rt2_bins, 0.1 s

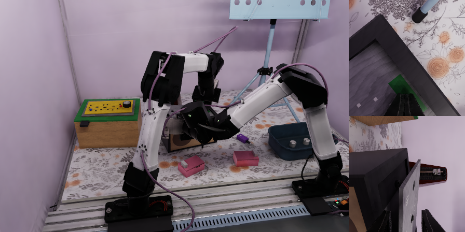R 267 141 161, 93 27 -24, 27 -6 96, 22. L 367 7 141, 34 -18 -93, -45 -89 0, 0. Camera -568 289 688, 84 -13 -52, -15 -99 1

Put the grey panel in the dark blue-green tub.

0 129 128 128 128 128 128 198 128 128 128 128 128 128 255
